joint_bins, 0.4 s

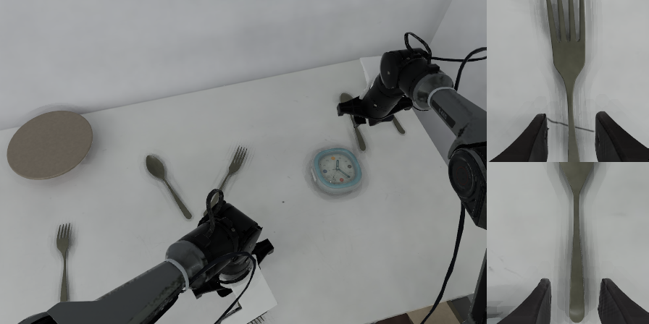R joints -5 121 -94 1 52 2, 472 -337 66, 25 -4 -97, -15 -99 0, 27. L joints -54 109 -74 -1 59 108, 217 10 48, 0 0 -100, -30 95 0, 27. Camera 13 44 770, 51 -13 -85, -25 -97 0

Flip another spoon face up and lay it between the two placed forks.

128 128 128 128 128 128 77 128 125 122 128 137 128 77
